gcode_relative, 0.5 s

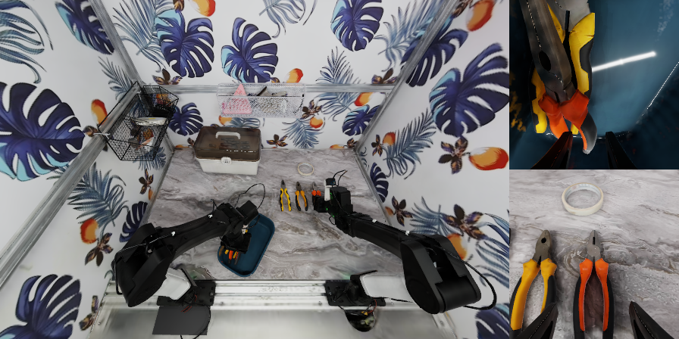R 361 -255 66, 75 1 -66, 1 -100 -1, 68. L 141 121 48, -15 -8 -99, -23 -97 11, 31. Camera -53 60 802, 62 0 -78, 0 -100 0

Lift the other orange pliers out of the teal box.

T1 G91 G1 X0.1 Y-1.0 Z-0.6 A-0.4 B0.1 C0.2 S68.0
T2 G91 G1 X-0.2 Y1.0 Z-1.3 A0.5 B0.0 C0.3 S31.4
